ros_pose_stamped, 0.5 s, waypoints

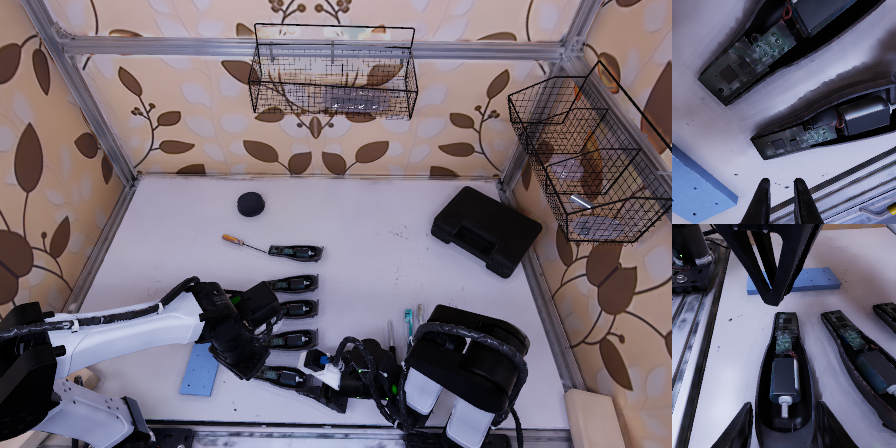R 126 -6 33, 17 89 -41, 98 -19 0, 41. L 138 105 61, -3 -8 -100, -55 -83 8, 13. Camera -146 -72 862, 64 1 -77, 1 -100 0
right_pose: {position: {x: 0.1260, y: -0.0058, z: 0.0331}, orientation: {x: -0.649, y: -0.535, z: -0.417, w: 0.346}}
right_gripper: {position: 0.0408}
left_pose: {position: {x: 0.1375, y: 0.1046, z: 0.0609}, orientation: {x: 0.957, y: -0.287, z: -0.004, w: 0.043}}
left_gripper: {position: 0.0133}

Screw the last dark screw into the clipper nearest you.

right_pose: {position: {x: 0.1251, y: -0.0067, z: 0.0313}, orientation: {x: -0.651, y: -0.534, z: -0.413, w: 0.345}}
right_gripper: {position: 0.0357}
left_pose: {position: {x: 0.1252, y: 0.1903, z: 0.0627}, orientation: {x: 0.964, y: 0.265, z: -0.015, w: 0.018}}
left_gripper: {position: 0.0131}
